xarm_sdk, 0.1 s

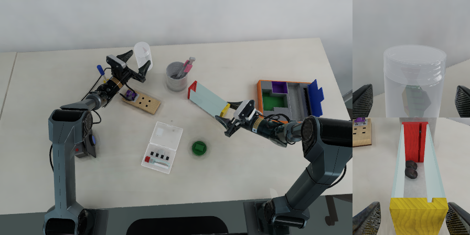R 363 -196 61, 61 67 -43, 74 -68 -2, 68. L 606 123 80, 79 -62 0, -62 -79 1, 87. Camera 10 -5 860, 39 -1 -92, -5 -100 -1
right.set_servo_cartesian([362.8, -196.4, 61.1, -178.0, -64.7, 45.6])
right.set_gripper_position(579)
left.set_servo_cartesian([606.4, 123.2, 80.3, 75.9, -89.6, 66.0])
left.set_gripper_position(741)

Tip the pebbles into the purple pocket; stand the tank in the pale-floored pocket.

right.set_servo_cartesian([367.8, -195.3, 58.6, -179.9, -65.0, 46.9])
right.set_gripper_position(577)
left.set_servo_cartesian([606.5, 123.0, 80.3, 76.9, -89.6, 64.9])
left.set_gripper_position(750)
